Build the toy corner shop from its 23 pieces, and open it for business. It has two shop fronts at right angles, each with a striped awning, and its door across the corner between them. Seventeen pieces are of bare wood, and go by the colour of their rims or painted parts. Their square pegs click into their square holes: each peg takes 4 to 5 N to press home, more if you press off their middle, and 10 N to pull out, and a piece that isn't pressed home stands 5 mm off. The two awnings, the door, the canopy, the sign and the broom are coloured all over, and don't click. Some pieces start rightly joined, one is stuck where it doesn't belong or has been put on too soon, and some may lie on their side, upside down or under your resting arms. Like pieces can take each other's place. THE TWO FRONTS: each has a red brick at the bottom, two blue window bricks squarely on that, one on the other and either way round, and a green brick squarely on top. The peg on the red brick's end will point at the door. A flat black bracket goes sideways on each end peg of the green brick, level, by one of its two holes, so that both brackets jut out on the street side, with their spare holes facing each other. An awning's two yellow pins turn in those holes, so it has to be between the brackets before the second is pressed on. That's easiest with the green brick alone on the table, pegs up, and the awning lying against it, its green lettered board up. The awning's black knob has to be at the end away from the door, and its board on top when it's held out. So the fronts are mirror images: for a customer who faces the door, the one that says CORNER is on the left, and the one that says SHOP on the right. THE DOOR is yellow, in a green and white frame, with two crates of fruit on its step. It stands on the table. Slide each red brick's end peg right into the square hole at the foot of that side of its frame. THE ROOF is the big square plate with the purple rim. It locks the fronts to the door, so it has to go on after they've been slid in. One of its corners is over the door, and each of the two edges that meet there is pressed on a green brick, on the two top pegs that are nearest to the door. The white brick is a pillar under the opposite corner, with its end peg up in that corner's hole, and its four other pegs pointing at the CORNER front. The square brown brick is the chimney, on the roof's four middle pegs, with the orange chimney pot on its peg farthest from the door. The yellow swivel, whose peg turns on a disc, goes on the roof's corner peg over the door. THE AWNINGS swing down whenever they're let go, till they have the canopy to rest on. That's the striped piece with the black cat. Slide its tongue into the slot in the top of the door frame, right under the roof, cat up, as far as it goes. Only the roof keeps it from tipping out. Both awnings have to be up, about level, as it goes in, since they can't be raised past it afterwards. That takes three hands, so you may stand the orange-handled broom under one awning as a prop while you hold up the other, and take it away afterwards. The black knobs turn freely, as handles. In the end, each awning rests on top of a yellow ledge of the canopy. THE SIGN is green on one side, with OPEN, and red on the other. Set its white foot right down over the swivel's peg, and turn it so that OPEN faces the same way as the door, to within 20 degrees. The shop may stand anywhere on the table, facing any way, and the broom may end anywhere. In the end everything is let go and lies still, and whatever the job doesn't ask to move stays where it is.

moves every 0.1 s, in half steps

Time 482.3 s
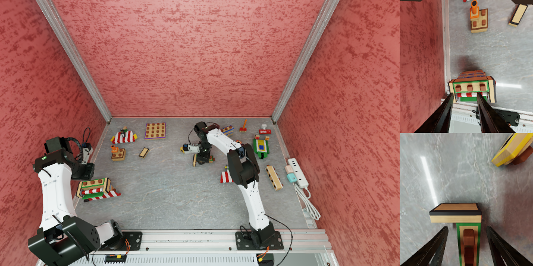C550 R505720382483599501509501600057 L382678336483594529598517503041

R502502501500500500460
R502500501500500500470
R502502501500500500486
R502500501500500500487
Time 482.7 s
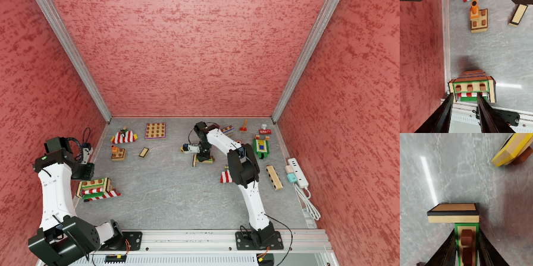C550 R505720382483599501509501600031 L382678336483594529598517503041

R502500501500500500487
R502502501
R502502501
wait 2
R500470503
R499438504
R502420504498512499490
R502412504498522499490
R511436493494536495490
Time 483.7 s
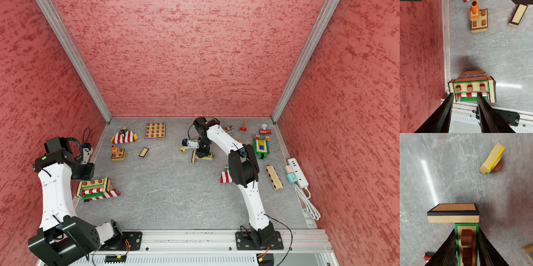C550 R504712384482598502514501599031 L382678336483594529598517503041

R519458487491546492490
R523470485492552491490
R522472489495556491490
R520470491499558492490
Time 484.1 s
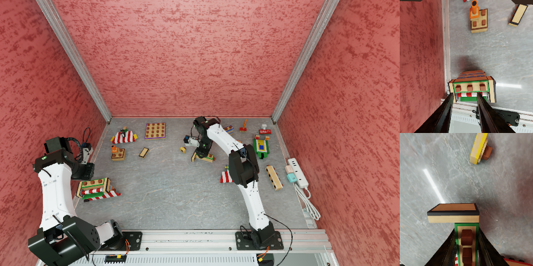C550 R506711382486599499538506592031 L382678336483594529598517503041

R520468491499558492490
R519462493504558493490
R517450498508558494490
R518448500509558495490
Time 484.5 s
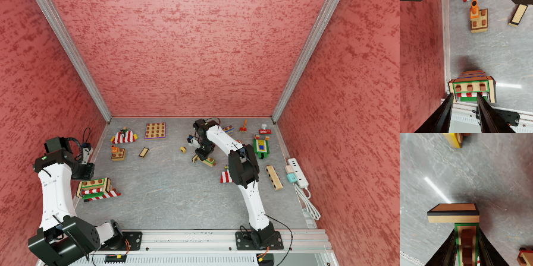C550 R508713380491600497562508578031 L382678336483594529598517503041

R517446501512558495490
R516446503512558495490
R517448504512558495490
R516450506514558496490
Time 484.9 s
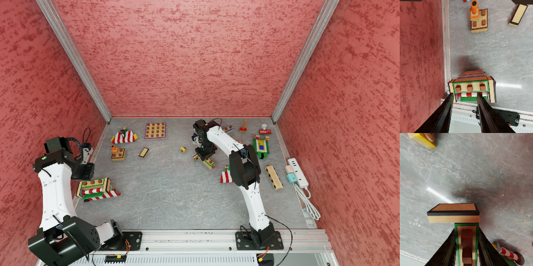C550 R510713378494600498581506558031 L382678336483594529598517503041

R519452503514560496490
R519450503515560494490
R516450506517558496490
R516450506518558497490
